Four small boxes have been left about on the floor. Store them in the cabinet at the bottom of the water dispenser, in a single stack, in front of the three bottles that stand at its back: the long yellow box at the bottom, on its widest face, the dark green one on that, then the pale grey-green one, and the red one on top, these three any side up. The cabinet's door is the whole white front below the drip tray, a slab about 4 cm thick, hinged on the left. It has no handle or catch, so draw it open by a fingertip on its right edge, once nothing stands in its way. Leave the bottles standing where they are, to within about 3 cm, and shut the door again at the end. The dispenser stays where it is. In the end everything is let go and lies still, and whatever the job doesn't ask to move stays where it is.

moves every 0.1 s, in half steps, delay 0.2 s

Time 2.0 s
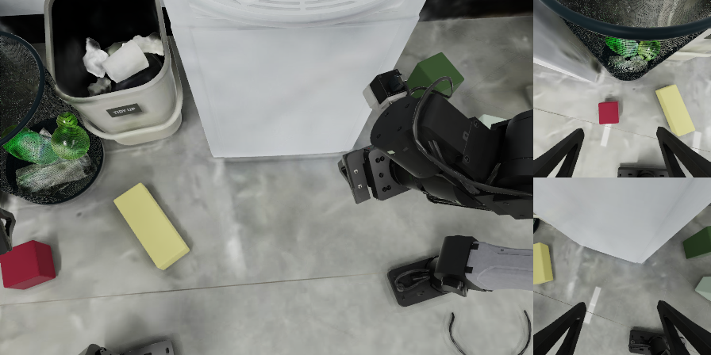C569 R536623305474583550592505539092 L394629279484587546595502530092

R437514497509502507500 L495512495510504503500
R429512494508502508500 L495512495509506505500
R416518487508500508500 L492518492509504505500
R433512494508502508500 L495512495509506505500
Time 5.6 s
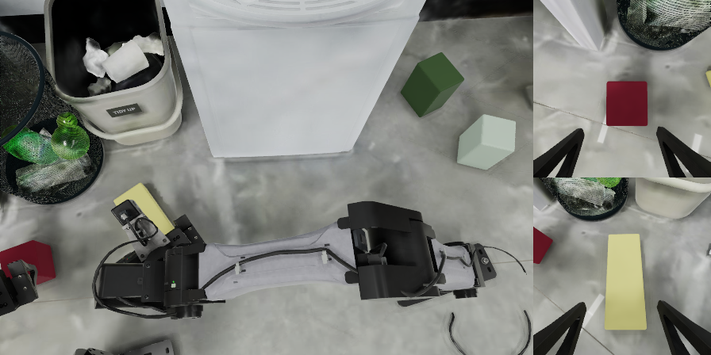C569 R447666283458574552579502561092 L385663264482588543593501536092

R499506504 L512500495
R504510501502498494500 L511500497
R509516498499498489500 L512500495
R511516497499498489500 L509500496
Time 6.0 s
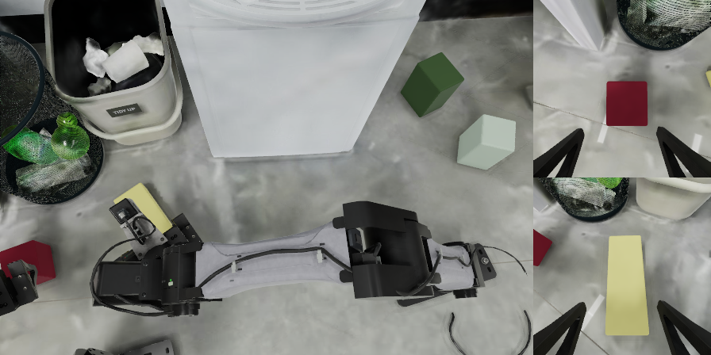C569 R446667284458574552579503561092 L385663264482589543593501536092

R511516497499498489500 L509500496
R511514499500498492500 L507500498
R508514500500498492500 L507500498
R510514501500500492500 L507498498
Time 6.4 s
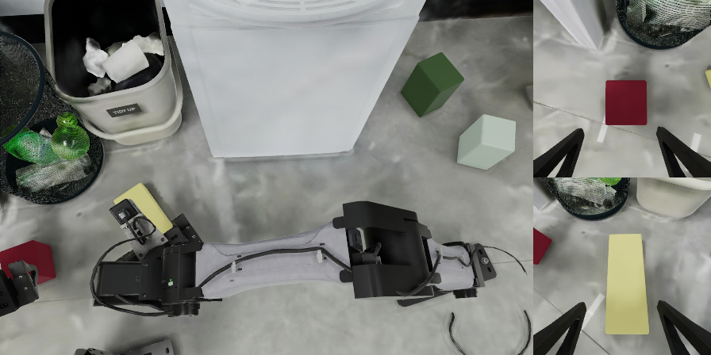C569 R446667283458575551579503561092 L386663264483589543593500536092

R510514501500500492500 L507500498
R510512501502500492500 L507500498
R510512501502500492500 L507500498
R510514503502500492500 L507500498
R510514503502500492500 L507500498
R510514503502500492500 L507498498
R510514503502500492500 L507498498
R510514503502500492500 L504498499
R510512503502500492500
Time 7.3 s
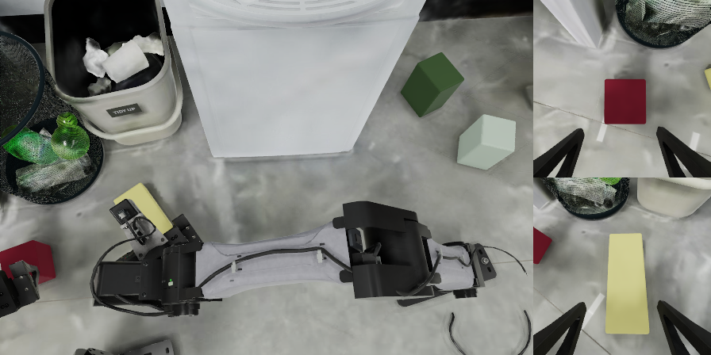C569 R446667283458575551579503561092 L386663264484589542593500536092

R510512503502500492500
R508512502502500492500
R508512502502500492500
R505510504502500494500
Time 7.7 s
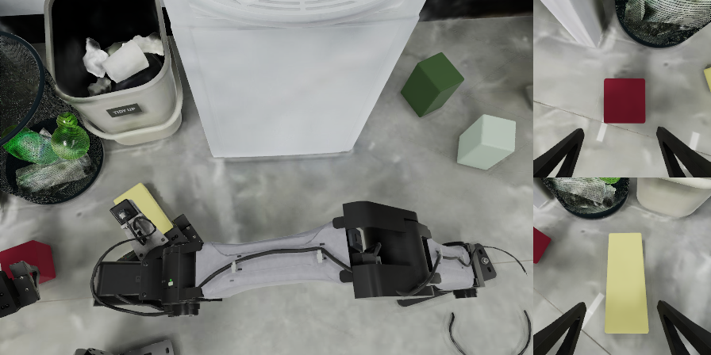C569 R447667283458575551579502561092 L386663263484589542593500536092

R505508504
R503506503
R493530519502498494500 L497524512
R482552534500498494500 L493548523498498499500
R470568548500496494500 L488568534
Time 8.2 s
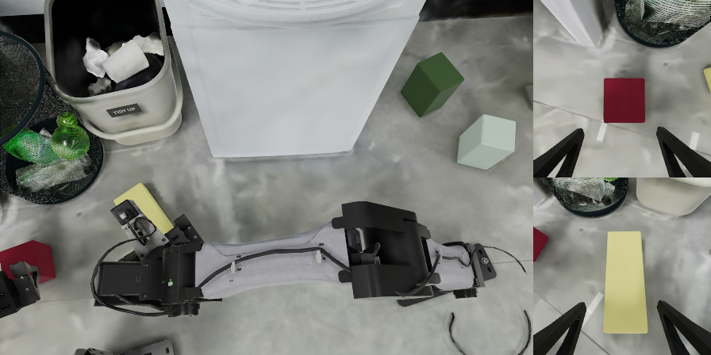C569 R447668283459576551579501561092 L387663263484589542593500536092

R459566551 L479572544
R450552546498494506500 L466564547501496511500
R453520526499494510500 L462538537502496515500
R462500510499494510500 L465516528504496516500
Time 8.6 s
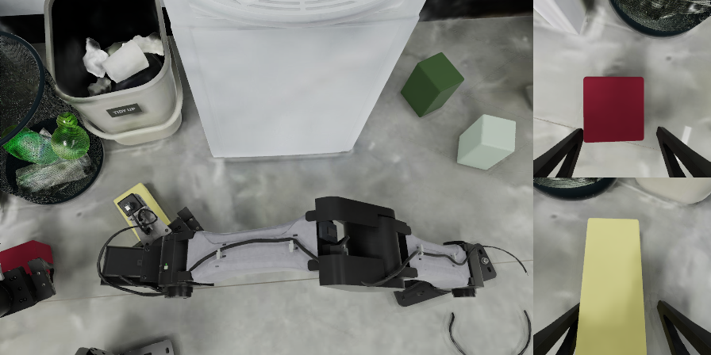C569 R446680290465579551579495561092 L389674266490591540593495536092

R475496501500494506460 L468502518504496516460
R478494498500496506460 L478502512503498511460
R479494500500498506460 L483506510500498508460
R481494501500498506460 L485506508500498508460
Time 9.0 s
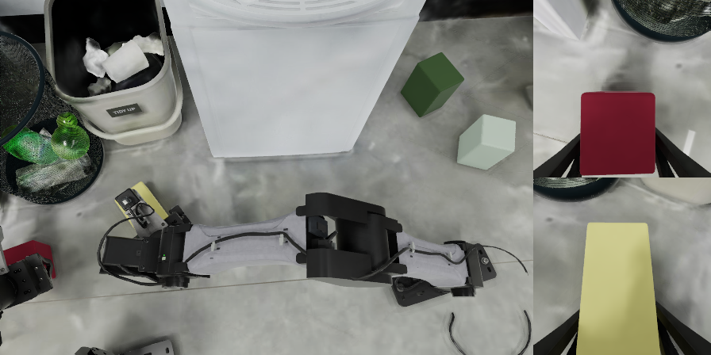C569 R444682293463578550578497562073 L386677269487590541593497537073

R481494501500498506460 L485506508500498508460
R481494501500498506460 L485506508500500508460
R487476501501498504490 L487482509500500508490
R494456500500498500490 L487456509500500508490
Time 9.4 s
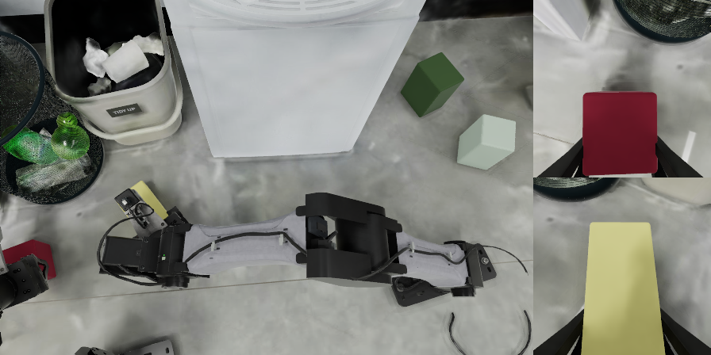C569 R443682292463578550578497562065 L386677269486590541593497537060

R498432501 L488436507500500508490
R502414501 L487418509500500508490
R501428498503500503490 L487444509500502506490
R497442495504502509490 L494478507499502502490
R495448496503502511490
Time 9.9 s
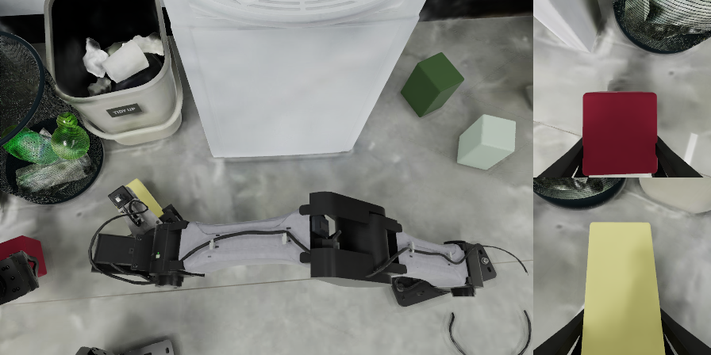C569 R442678292464579549578497563065 L385669270484589543593499537060

R495446503503502511490 L496500505
R495448503503502511490 L494498507
R495448503503502511490 L494498507
R495448503503502511490 L494498507
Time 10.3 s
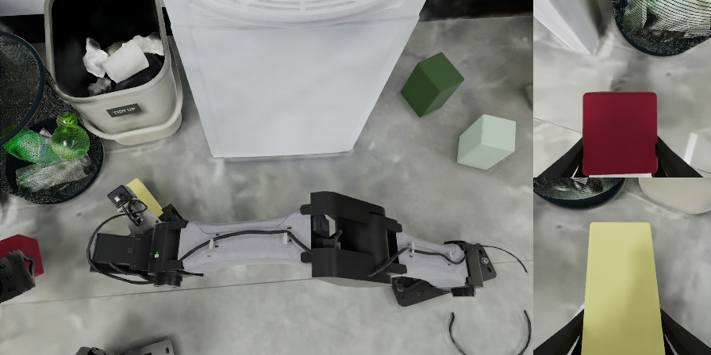C569 R443678292464579549578496563065 L385667270484589542593499537060

R495448503503502511490 L494498507
R495448503503502511490 L494498507
R495450503503502511490 L494498507
R497462503504502507490 L494498507
R499482502503502505490 L494496507
L492494506
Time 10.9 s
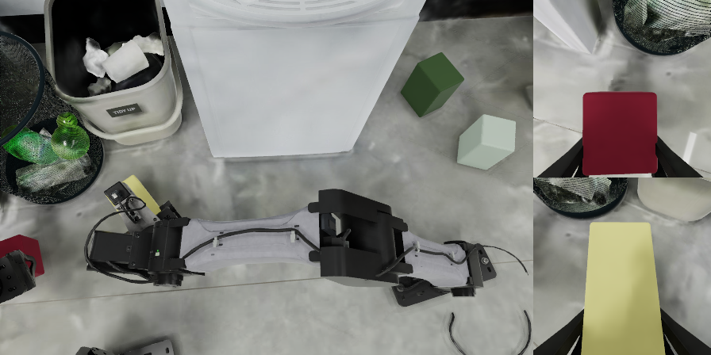C569 R442673292461578549578499563065 L385668270485590542593498537060

L492494506
L492494506
L492494506
L492492506
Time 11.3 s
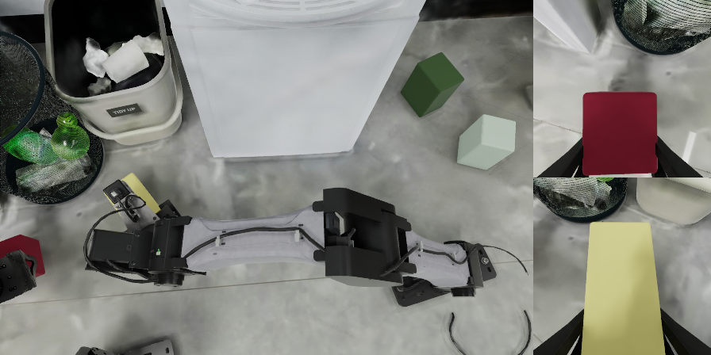C569 R442672293461577550578499562065 L385668270485590542593498537060

R498496501 L492494506
R496496499 L492492506
R496496499 L492492506
R496496499 L492494506
R496498499 L492494506
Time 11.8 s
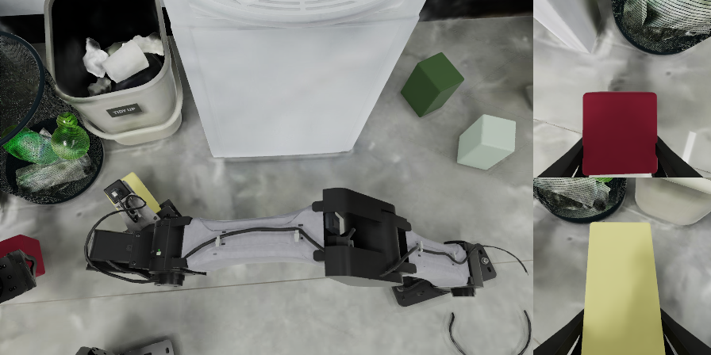C569 R442672293461577551578499562065 L385668270485590542593498537060

R520490489495492503490 L522496502495492503490
R543484479491484504490 L552498498491484502490
R560474471486476504490 L577500493485476500490
R526468474487478509490 L558510477486474498490
R525474484487478509490 L554518472485474496490
R539490494489480503490 L555520474486478498490
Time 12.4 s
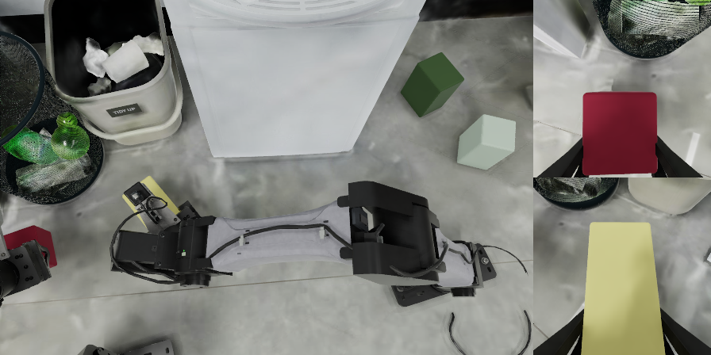C569 R452671291460579547576499565065 L393665274483590541593501537060

R571506497487478494490 L571514483489484503490
R552502500488482497490 L555512482491484502490
R549494503490482499490 L549512481493482504490
R552494500489480501490 L549512481493480504490
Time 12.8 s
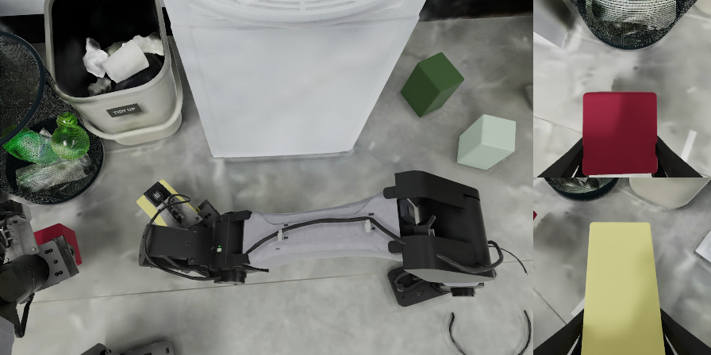C569 R462668290457581541570502571065 L405666275483591537592501538060

R570500501488478497490 L565510485494486507490
R552500500488480497490 L544510483495482505490
R548498501488480499490 L540508484496480505490
R554502499488478499490 L543506487498480508490
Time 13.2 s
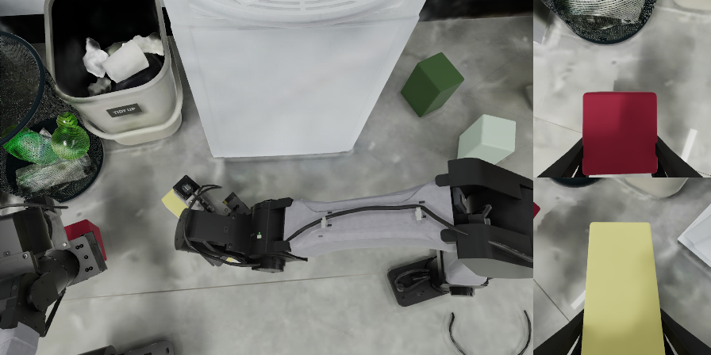C569 R474667291456583536566503575065 L416665276483591537593502537060

R573508498487476496490 L557502495500486508490
R555504497488478497490 L537500496500484508490
R552502494488478499490 L532496497502480507490
R558506492487476496490 L539488503506480508490
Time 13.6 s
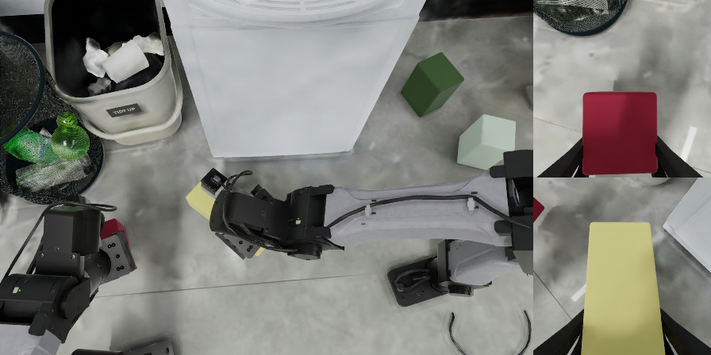C569 R484667293456584531563504578065 L427666276483592536593503536060

R577514493485476494490 L558482508509486507490
R558510492485478494490 L540484507509484507490
R562514486484478489490 L536486504509482507490
R572522481483476487490 L543486502509482507490
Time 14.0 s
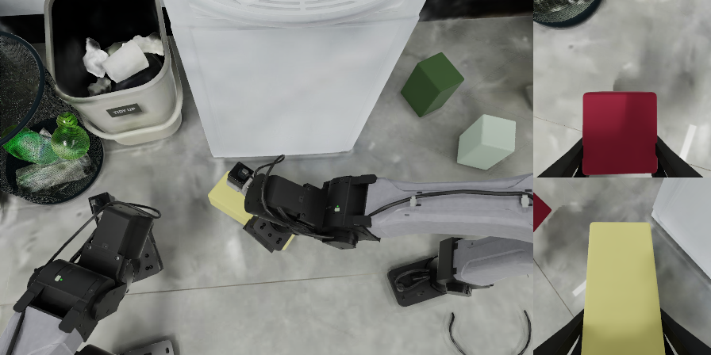C569 R495665295454585526558506581065 L438666277484592535594503535060

R593528479480476482490 L558488502509486507490
R579526479482478484490 L539488503509486507490
R575522476481476486490 L535490500508484508490
R580522473480472490490 L542490497508486508490
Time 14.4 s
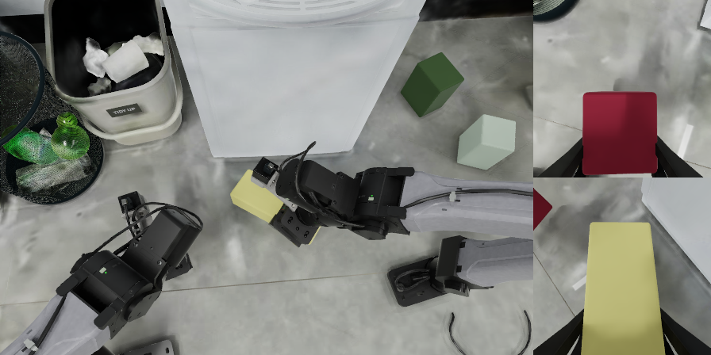C569 R506665296454586522554507584065 L450665277485592536594502535060

R595522473478472490490 L557490495507492510490
R577520470479474492490 L538490498510490509490
R572518466477472493490 L536490498509490511490
R577520464476472495490 L540490497509490511490
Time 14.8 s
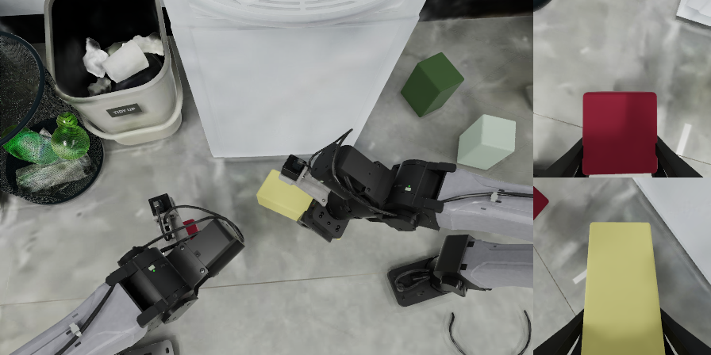C569 R518666298456588517550508586065 L462665276485592537594501535060

R591518465474472497490 L557490495509494513490
R568516459476474497490 L534490497509492513490
R562514457475472499490 L530492496511492513490
R564514456476472504490 L533492493510492515490
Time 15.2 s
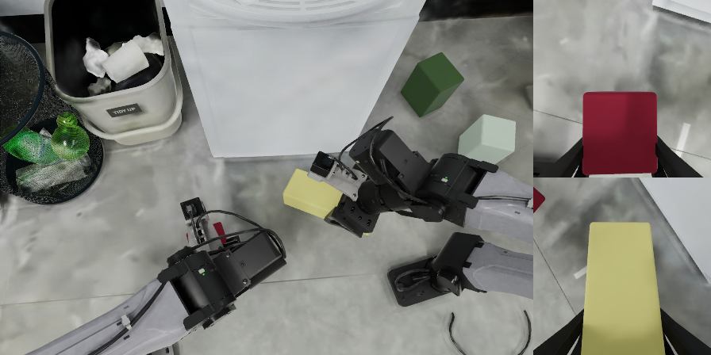C569 R533666300456589513546510588065 L476665275486592538594501534060

R577512462475476507490 L552492492510496515490
R554508457477476508490 L532492497510496515490
R545506459480474511490 L528492497510494515490
R545504465485476515490 L529494494512494518490
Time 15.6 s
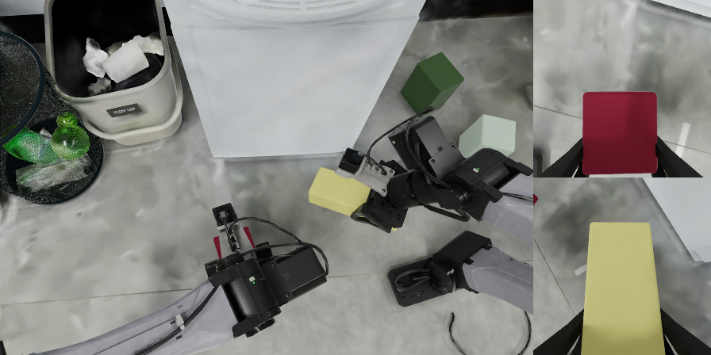C569 R545668301456589511545512589065 L488665272486591539594501533060

R560504478489482518490 L548494491512496518490
R535500471489480518490 L526496495510496515490
R524500480494478521490 L524494496512494516490
R519502493497480524490 L526494497512494518490
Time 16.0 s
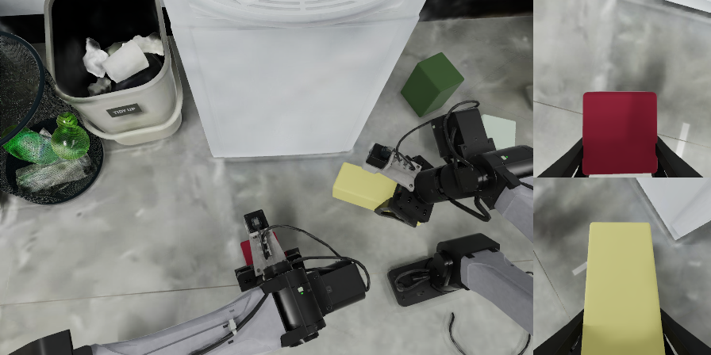C569 R557668304456589513545509589065 L500666270485590540595501532060

R532502513503490528490 L548496493514498518490
R512500503501488527490 L526498495512498518490
R499494516509488527490 L520500495512498518490
R497490532519492528490 L524500496514496518490
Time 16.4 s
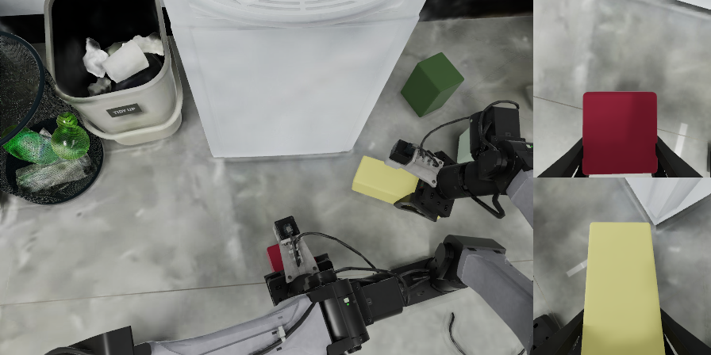C569 R566670308455588517545506589065 L511666268486590541595500532060

R506490552525500530490 L545504496514498518490
R500490544520500526490 L526504495514500518490
R493500548518500530490 L521512498512500516490
R488510549518504532490 L516514501512498516490
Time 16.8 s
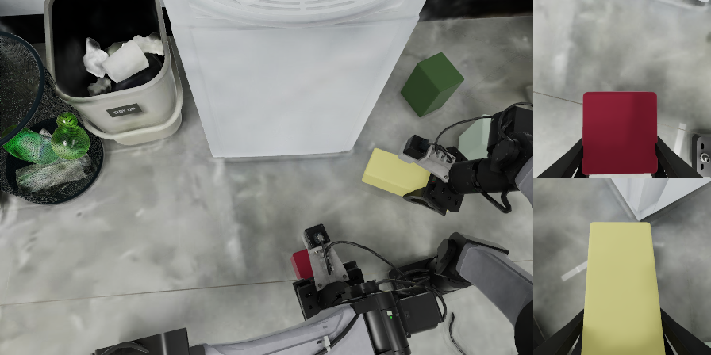C569 R572671313453585524546501589065 L523668266486589543595499531060

R492516552517508534490 L530518504513498512490
R487506540517506530490 L513516504513500514490
R480508519506502529490 L490524506512500516490
R473514501498500529490 L478526510512498516490
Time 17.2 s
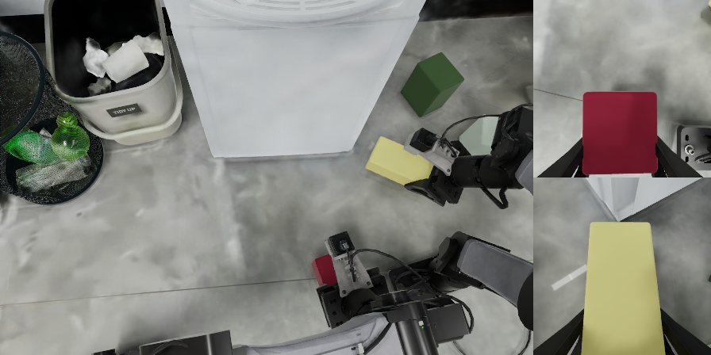C569 R574675320450581532549496587065 L532671264488589543595498531060

R469524485490500528490 L478532512513498514490
R469520483490500528490 L480536513513500512490
R471514486490502526490 L482536512513500512490
R472508488492502527490 L482532512511500512490
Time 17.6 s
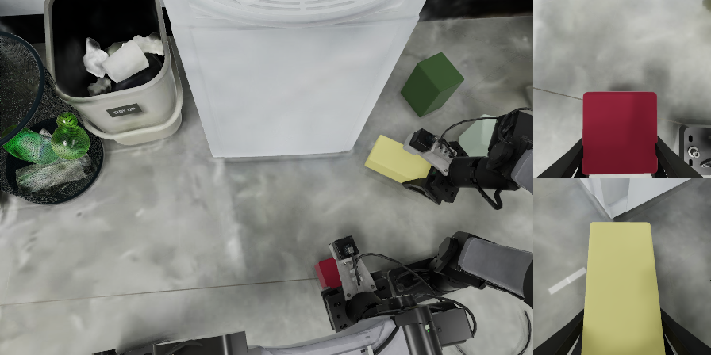C569 R575679321449579533550496586065 L533674263487589544595499531060

R472502488493500525525 L482526514511500512530
R472496490493500525525 L480520513511500512530
R472494490495500526522 L478516512511500512525
R472494490493500525500 L476518512511500512500
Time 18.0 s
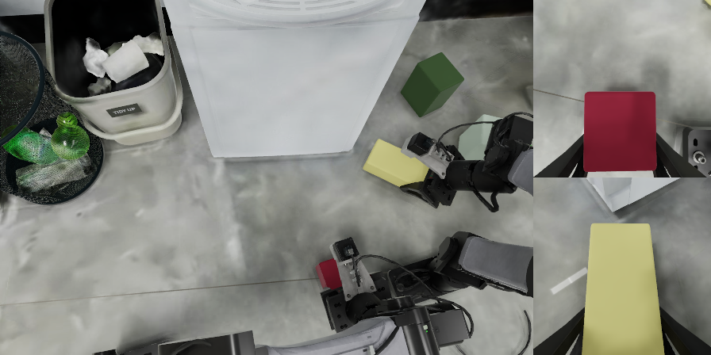C569 R575681320449579533551497586078 L533676263487589544595498530075

R472494488493500525500 L474518511511500513500
R473494486491500524500 L474516511511500513500
R473494486491500524500 L474514511511500513500
R479498488492500521500 L477514508507498510500
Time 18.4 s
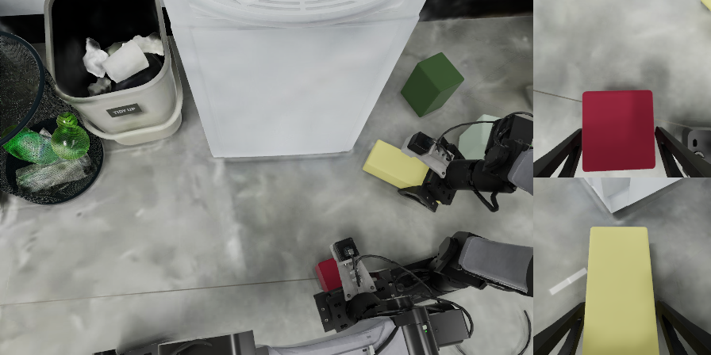C569 R575681321449579533551496586089 L534676263488589544595498530088

R484500489492502514500 L480514505504498509500
R490502491493502510500 L482514503500498508500
R494504490492502506500 L484514499496498505500
R491502489492502508500 L484514499498498506500
R487500488492502512500 L483512501500498506500
R484498489492502514500 L482512505500498506500
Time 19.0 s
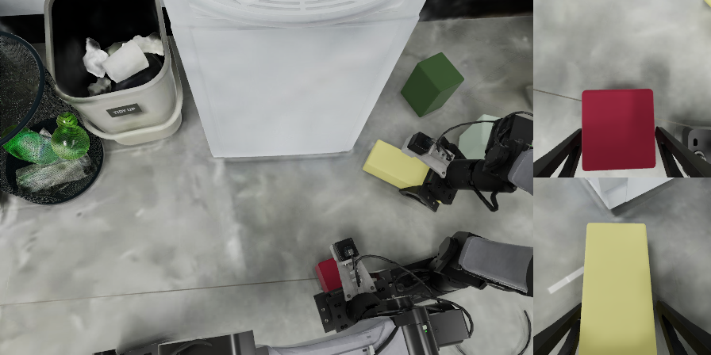C569 R576681321451580534551495586089 L534677263488589543595498530088

R482500489491502516500 L480510505502498509500
R480498488491500516500 L480510505502498509500
R480498488491500516500 L479510507502498509500
R480498488491500516500 L479510507502498509500
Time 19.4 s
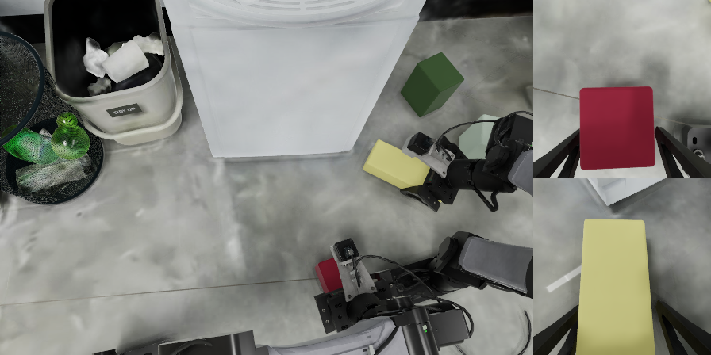C569 R576682321452581534551494586089 L534677262489590542595498531088

R480498488491502516500 L479510507502498509500
R480498488491502516500 L479510507502498509500
R482498489491502516500 L479510507502498509500
R482498489491502516500 L480510505502498509500
R482498489491502516500 L481510503502498509500
R480498488491500516500 L482508503502498507500
R480498488493500517500 L482508503502498507500
R480498488493500517500 L482508503502498507500
R480498488491500516500 L486506504502498507500
R480498488493500517500 L486506504502498507500
R480498488493500517500 L486506504503498505500
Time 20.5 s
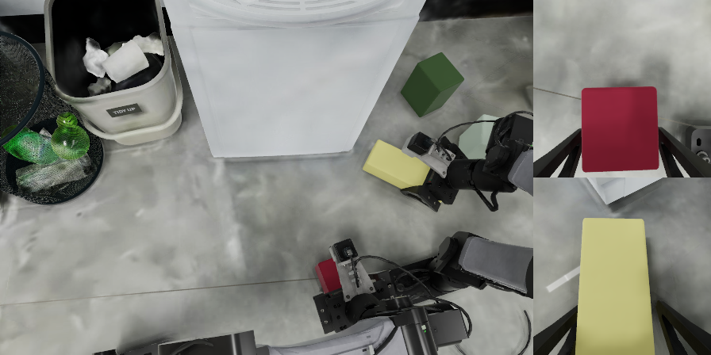C569 R576682321453581534551494586089 L533677262488590542595499531088

R480498488491500516500 L486506504503498505500
R479498488491500516500 L488504505503498505500
R480498488491500516500 L491502504
R480498488491502518500 L493502504
R480498488493502519500 L493502504
R480498488493500519500 L493500504
R479498488493500519500 L493502504
R479498488493500519500 L493502504
R479498488491500518500 L493502504
R479498488491500518500 L493502504
R479498488493500519500 L492502506
R479498488493500519500 L493502504
R489454474492500527500 L495460488506500508500
R499412458492502537500 L496420472508500508500
